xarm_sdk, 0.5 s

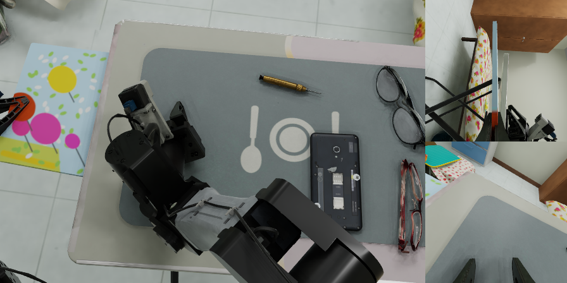R 340 136 23, 87 23 -43, 40 -84 36, 41. L 316 382 -23, 78 -62 -6, 9 2 100, 5. Camera -1 -23 860, 35 9 -93, 25 -97 0
right.set_servo_cartesian([340.3, 135.6, 23.0, 140.2, -55.5, 60.2])
right.set_gripper_position(378)
left.set_servo_cartesian([315.8, 382.0, -22.5, 93.5, 4.2, 51.5])
left.set_gripper_position(45)

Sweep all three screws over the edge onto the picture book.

right.set_servo_cartesian([333.5, 170.3, 14.9, 137.8, -53.6, 59.6])
right.set_gripper_position(385)
left.set_servo_cartesian([315.5, 381.1, -17.6, 92.3, 4.3, 51.2])
left.set_gripper_position(0)
